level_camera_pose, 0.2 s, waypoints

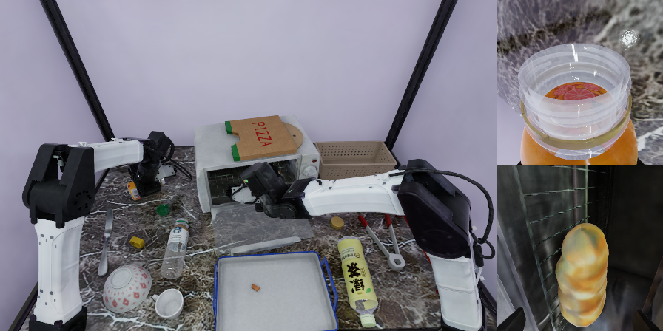R 37 559 557, -9 49 87, -4 -87 48, 81. L -372 642 626, -45 84 29, 47 51 -72, 61. Camera 684, -1 66 75, 100 2 0
R509640389491549587496413548081 L407661407455584529547551428061

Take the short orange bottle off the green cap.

R509640389491550586496413549082 L406661406452583528546551428080
